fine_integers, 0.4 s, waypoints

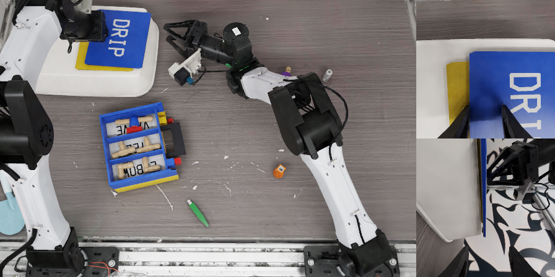R 536 96 86, 37 93 1, -3 0 100, 48. L 539 279 94, 42 -11 -90, -9 -99 8, 41. Camera -8 -7 851, 33 1 -94, 0 -100 -2
53600,9637,8597,3598,19954,20033,4789,53907,27916,9407,29725,-1015,6697,4057

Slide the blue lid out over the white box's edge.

53601,9637,8526,3615,19972,20027,4685,52322,27165,10791,29695,-1242,5671,4012
